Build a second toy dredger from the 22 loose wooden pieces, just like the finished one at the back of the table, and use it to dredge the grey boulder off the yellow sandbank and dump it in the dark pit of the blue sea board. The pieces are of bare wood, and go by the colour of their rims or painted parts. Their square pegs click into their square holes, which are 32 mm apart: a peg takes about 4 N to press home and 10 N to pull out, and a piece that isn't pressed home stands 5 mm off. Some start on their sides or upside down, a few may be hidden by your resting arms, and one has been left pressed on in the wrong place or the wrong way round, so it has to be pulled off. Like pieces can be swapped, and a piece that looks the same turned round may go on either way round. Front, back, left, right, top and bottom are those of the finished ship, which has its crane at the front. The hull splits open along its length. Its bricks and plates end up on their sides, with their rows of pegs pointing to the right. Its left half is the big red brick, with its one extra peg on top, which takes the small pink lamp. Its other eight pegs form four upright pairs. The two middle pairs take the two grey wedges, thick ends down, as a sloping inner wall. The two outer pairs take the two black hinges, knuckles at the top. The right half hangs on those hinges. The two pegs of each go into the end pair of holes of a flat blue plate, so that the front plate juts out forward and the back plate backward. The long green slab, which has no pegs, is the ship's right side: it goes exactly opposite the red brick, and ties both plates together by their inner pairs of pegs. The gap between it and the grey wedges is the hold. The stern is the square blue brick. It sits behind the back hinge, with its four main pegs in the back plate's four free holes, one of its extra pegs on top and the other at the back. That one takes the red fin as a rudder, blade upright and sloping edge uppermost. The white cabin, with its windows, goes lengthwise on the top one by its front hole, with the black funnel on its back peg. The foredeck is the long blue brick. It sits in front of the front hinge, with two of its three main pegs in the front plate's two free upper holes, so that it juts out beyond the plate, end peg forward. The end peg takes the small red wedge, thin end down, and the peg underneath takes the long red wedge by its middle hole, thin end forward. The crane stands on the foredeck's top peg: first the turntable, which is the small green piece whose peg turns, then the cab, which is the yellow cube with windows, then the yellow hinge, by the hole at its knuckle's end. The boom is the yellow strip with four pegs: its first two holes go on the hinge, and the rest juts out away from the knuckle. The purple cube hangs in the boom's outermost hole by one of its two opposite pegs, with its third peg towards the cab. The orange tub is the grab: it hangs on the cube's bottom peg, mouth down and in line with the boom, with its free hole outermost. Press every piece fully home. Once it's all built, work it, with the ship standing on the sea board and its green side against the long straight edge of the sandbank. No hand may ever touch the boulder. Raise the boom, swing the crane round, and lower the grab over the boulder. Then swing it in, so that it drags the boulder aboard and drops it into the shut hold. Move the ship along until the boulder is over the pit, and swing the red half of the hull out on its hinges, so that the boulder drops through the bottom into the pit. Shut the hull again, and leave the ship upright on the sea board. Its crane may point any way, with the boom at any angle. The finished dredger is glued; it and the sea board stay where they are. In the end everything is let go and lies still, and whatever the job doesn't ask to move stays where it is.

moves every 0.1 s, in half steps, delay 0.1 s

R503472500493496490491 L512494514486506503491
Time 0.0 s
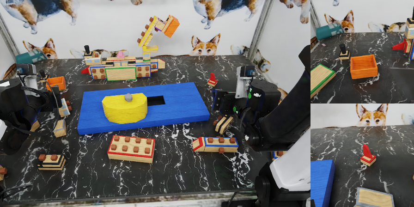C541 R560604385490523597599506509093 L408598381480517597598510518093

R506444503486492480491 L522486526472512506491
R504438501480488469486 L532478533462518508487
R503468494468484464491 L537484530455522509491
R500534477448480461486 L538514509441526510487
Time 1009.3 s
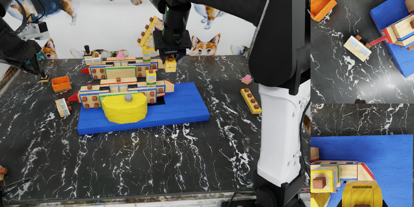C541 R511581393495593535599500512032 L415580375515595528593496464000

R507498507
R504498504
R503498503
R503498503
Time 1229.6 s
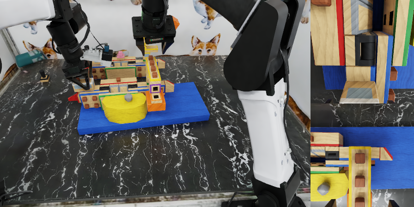C541 R498569383495594535599499514051 L445598386519598502512499401051

L496480499
L491458497
L489438497
L484434490
L469442512499488501500
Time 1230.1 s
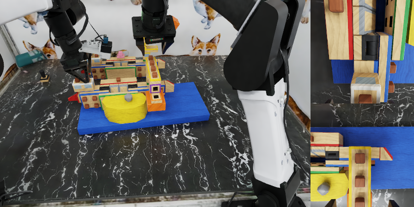C541 R498569383495594535599499514051 L446589388520598505512503401051

L458452532500474500500
L446476542499460501500
L438500538494452500500
L436516535496446499505
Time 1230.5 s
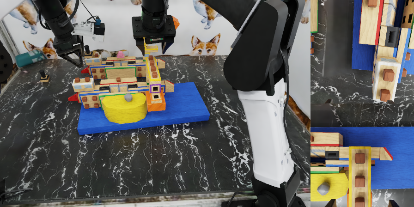C541 R498569383495594535599499514051 L438582396519598511529505404052

L437522542500444497505
L437522551506444497500
L439526558510444496500
L437530562511444494500
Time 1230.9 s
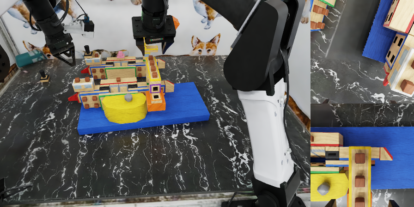C541 R498569383495594535599499514051 L429585401516597516550506414055

L436532563513442496500
L432530565517442494500
L432532565517442494500
L428532561518442493500
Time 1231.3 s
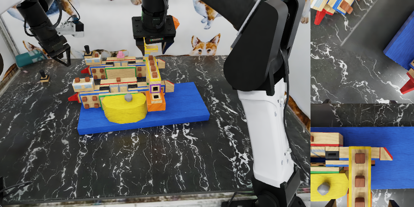C541 R498569383495594535599499514051 L418591408512597523574506433055

L426522562521442493500
L425526558521444493500
L425522555524444493500
L425524552524444493500
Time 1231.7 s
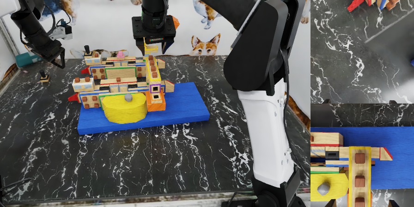C541 R498569383495594535599499514051 L409597413509595530588507453055

L422520549527444492500
L419512550530444492500
L417512545530444492500
L417508542531444494500
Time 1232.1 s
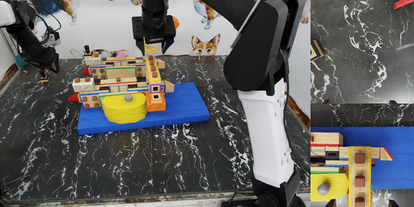C541 R498569383495594535599499514051 L398606416503594535598505478055

L424504538531450494500
L438496535530458495500
L450492532528466497500
L460488530525474500500
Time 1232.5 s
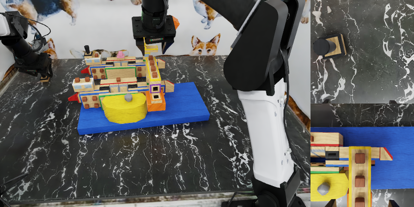C541 R498569383495594535599499514051 L389612419498591542600501501055

L467490526524478501500
L469488523521482501500
L469488520520484502500
L469484520518486501500
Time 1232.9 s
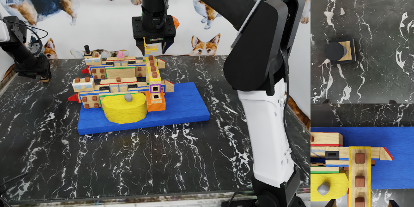C541 R498569383495594535599499514051 L387615420497589545600500507055

L471488519517486503500
L473490516516486501500
L475496512514488503500
L478494512511490503500
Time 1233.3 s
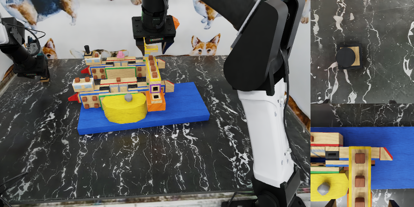C541 R498569383495594535599499514051 L385616421495588547599499512055

L479488510511492503500
L482484513511494503500
L483486512510494504500
L485486510510496504500
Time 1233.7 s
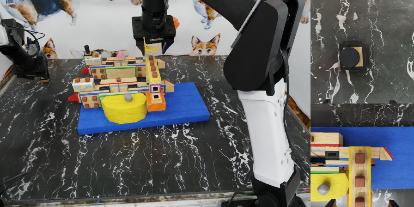C541 R498569383495594535599499514051 L384616421495588548599499513055

L485486510510496504500
L485486510510496504500
L485486510510496504500
L486486509510496504500
L487486507509496503500
L489486506507496501500
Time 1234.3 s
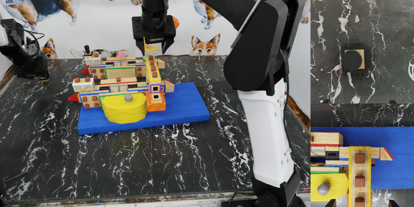C541 R498569383495594535599499514051 L383616421494587549599499514055

L489486506507496501500
L489486506506496503500
L492486506506498503500
L492486506506498503500
L492486506506498503500
L492486506506498503500
L492486506506498503500
L492486506507498501500
L493486504507498501500
L494488503
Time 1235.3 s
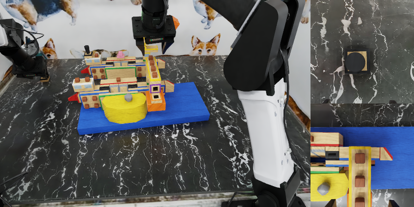C541 R498569383495594535599499514051 L382616422493586550599500515055

L499488501
L500486503
L500488500
L500488500
L496504516503498500500
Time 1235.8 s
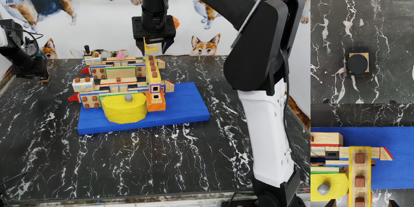C541 R498569383495594535599499514051 L382616422493586550599500515055

L492516528503496500500
L489524537504494501500
L492528531
L496536521
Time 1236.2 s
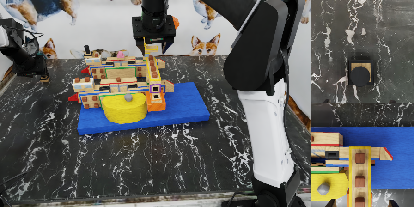C541 R498569383495594535599499514051 L381617426491585552599500517055

L499532521
L498528526
L499526524
L502524521
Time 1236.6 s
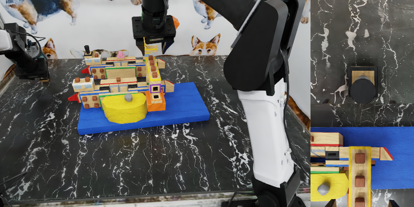C541 R498569383495594535599499514051 L380621427491585551598500518055

L502524521
L502524521
L502522518
L503520514
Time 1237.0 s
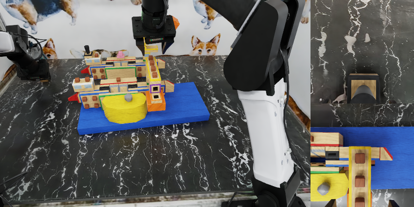C541 R498569383495594535599499514051 L380623429491585551598500518055

L503518514
L504514513
L504512513
L504512510
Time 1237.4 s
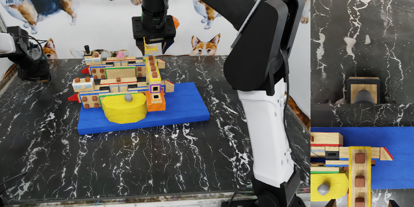C541 R498569383495594535599499514051 L379624429491585552598500518055

L504512510
L504514510
L504514510
L504512510
L504514510
L504514510
L504514510
L504514510
L504514510
L506514508
L506514508
L504512507
L503508506
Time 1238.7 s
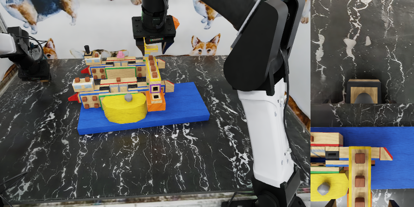C541 R498569383495594535599499514051 L379624430491585551598500518055

L503506506
L503506506
L504506507
L506508506
L504508504
L504510504
L504508504
L504510504
L504510504
L504510504
L504510504
L504510504
L503508503
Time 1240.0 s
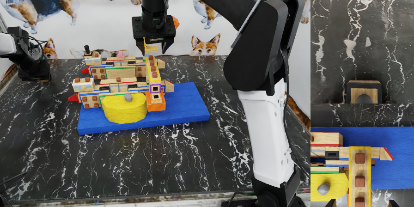C541 R498569383495594535599499514051 L379625430491585551598500518055

L503504503
hold
hold
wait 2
L501500501500500500460
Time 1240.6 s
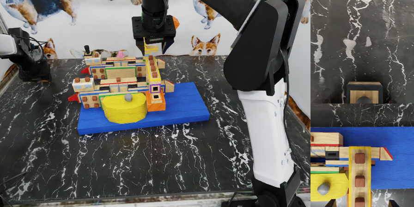C541 R498569383495594535599499514051 L379625430491585551598500518055

L501500501500500500460
L500500500499500501463
L500500500499500501469
L501500499499500499469
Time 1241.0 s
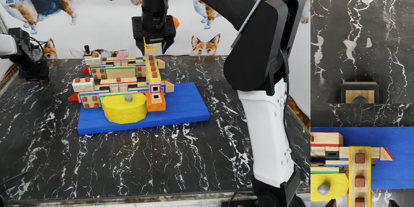C541 R498569383495594535599499514051 L379625431490585552598500518031

L504500499499502499469
L503500497
L503500497
L504502496
L504502496
L504502496
L504502496
L504502496
L504502496
L504502496
L504502496
L504502496
L501502496
hold
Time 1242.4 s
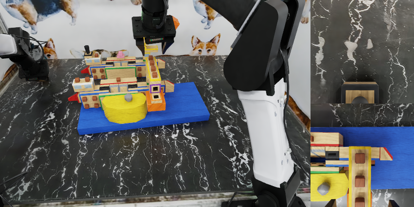C541 R498569383495594535599499514051 L379625430490585551598500519031

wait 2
L501488499
L501476499
L501456499
L500438503
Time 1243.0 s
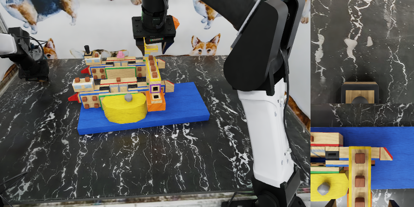C541 R498569383495594535599499514051 L379624430490586550598500518031

L520420497497514503490
L539408488494530503490
L560412475490544504490
L574416466489552503490
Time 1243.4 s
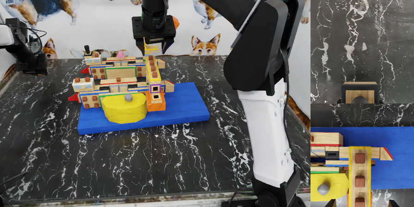C541 R498569383495594535599499514051 L383616430495588547600502506031

L578416459489556503490
L578414459492558503490
L577414455496558501490
L575416451496560501490
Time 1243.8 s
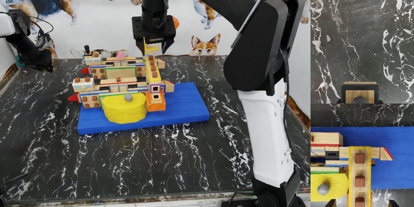C541 R498569383495594535599499514051 L392610426505591541599502483031

L575418448497560500490
L575420448499560499490
L577422443500560497490
L580422441501560496490
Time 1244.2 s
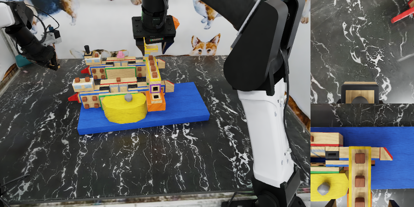C541 R498569383495594535599499514051 L404603419517593533589501454031

L578420439503562494490
L578420436504562493490
L575420434504562490490
L575424428504560490490
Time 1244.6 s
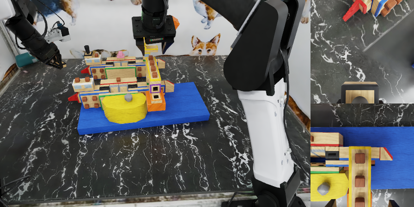C541 R498569383495594535599499514051 L412597413526593527574499433031

L575426425505560489490
L576428421507560487490
L576430418507560484490
L576438415505560483490
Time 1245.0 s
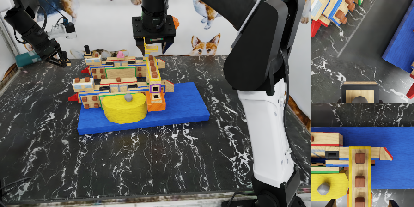C541 R498569383495594535599499514051 L423589404537591520550498414031

L572452414504558482490
L565462415504552482490
L554466427503544483490
L543474438504534484490
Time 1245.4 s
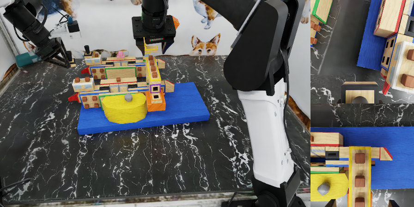C541 R498569383495594535599499514051 L430586396545589511530497405031

L536482448505526486490
L532490450504522487490
L529488464507518487490
L526484473508514489490
